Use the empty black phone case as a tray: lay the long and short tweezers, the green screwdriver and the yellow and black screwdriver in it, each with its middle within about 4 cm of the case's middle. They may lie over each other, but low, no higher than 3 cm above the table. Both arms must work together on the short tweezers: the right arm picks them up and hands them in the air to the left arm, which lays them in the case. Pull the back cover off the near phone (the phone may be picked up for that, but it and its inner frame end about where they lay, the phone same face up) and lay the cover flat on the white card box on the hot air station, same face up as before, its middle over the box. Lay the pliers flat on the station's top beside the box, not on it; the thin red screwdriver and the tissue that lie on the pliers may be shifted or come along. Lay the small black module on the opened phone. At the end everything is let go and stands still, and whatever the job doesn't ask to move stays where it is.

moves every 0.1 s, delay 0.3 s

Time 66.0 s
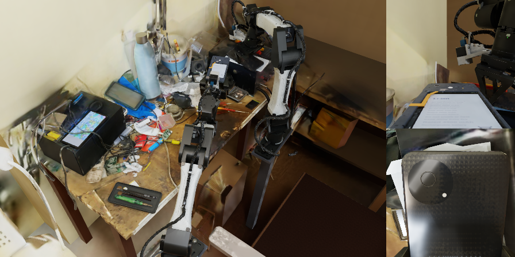C547 R556724559487596524574493567075 L524715523520462590598500478068

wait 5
R501499501501500500520
R501499501501500500520
R501499501501500500518
hold
hold
hold
R500488501
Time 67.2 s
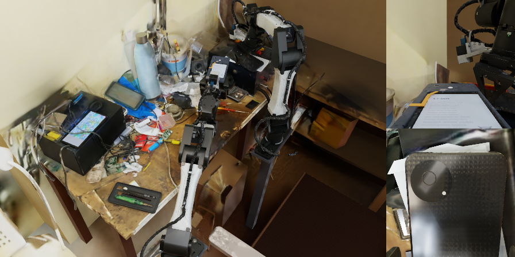C547 R556723559487596525574492567094 L524715523520462590598500478068

R500475501
R495456496500506501500
R490444491499512502500
R481460477496525504500
R473480464493535506500
R471497457491542507500
R473499458493548507500
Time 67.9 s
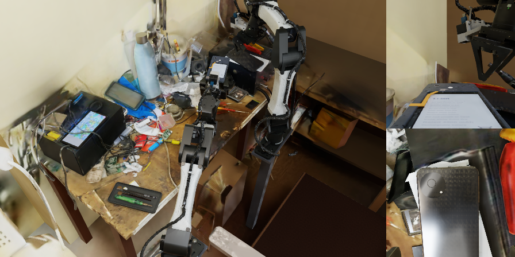C547 R553706559485594532579492560094 L524715523520462590598500478068

R476498462495552507500
R476499464496553507500
R474502460496549506500
R472504455497544505500
R478505459498532502500
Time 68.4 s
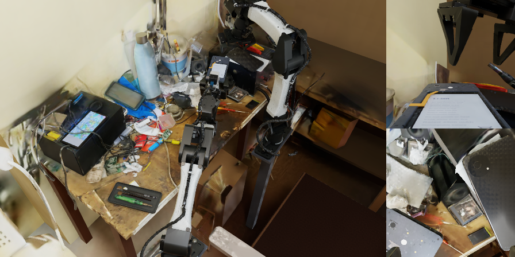C547 R538703543489595530598506518094 L524715523520462590598500478068

R485506465499523499500
R498505482500516497500
R506505493501511496500
R509504499501508496500
R509504500501505496500
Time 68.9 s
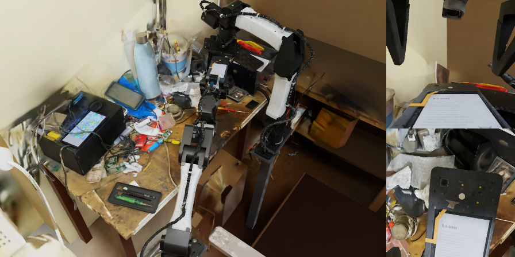C547 R525703527492595530598513487094 L524715523520462590598500478068

R508502500501503496500
R508502500501503495500
R506502500501502496500
R504502500501501497500
R502502500
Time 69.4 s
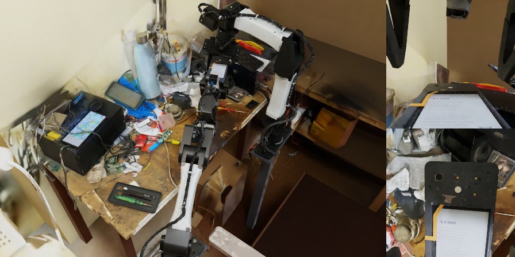C547 R526704527494595531597512481094 L524715523520462590598500478068

hold
hold
hold
hold
R498507501498499498500
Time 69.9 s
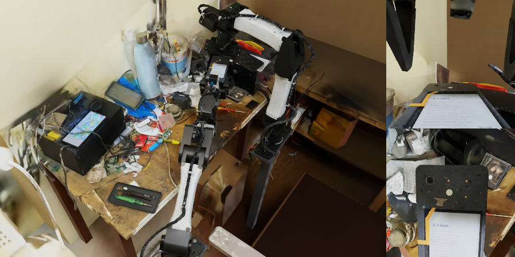C547 R527704527497595532598509480094 L524715523520462590598500478068

R497515502496499496500
R496519503495499494500
R495523504494500493500
R494523505494500493500
R495521504494499494500
R496516503496499496500
R497512502497500497500
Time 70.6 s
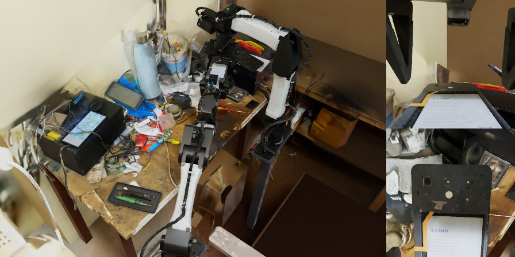C547 R526708528502596528598504480094 L524715523520461590598500478068

R498509502497500497500
R497508502497499498500
R497508502498499498500
R497508502498499498500
R498507502
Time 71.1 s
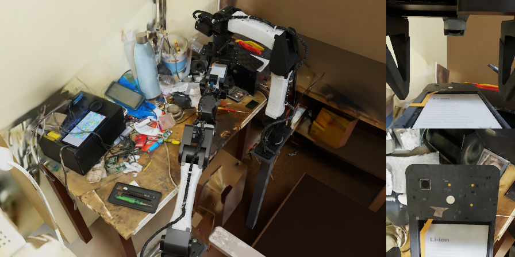C547 R526710528504596527598502480094 L524715523520461590598500478068

R498504502
R499501501
hold
hold
R499499501500500501460
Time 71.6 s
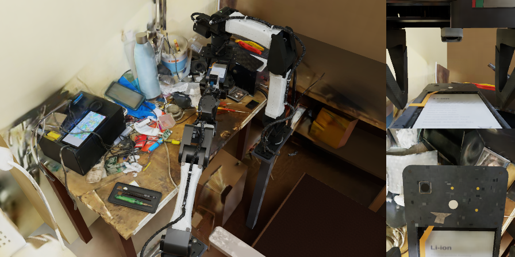C547 R526712528506597525598499480094 L524715523520461590598500478068

R499499501500500501460
R499499501500500501460
R499499500500500501460
R498499500500500501460
R498499500500500501460
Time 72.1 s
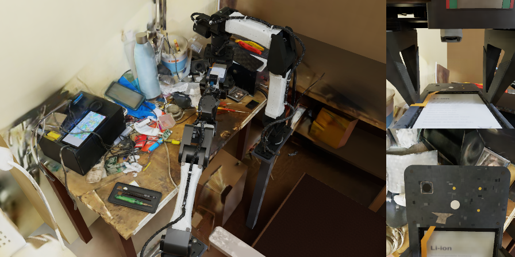C547 R526712528506597525598499480068 L524715523520461590598500478068

hold
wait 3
L500500500500500500518
L500500500500500500518
L500501500500500500513
L500508502497500500500
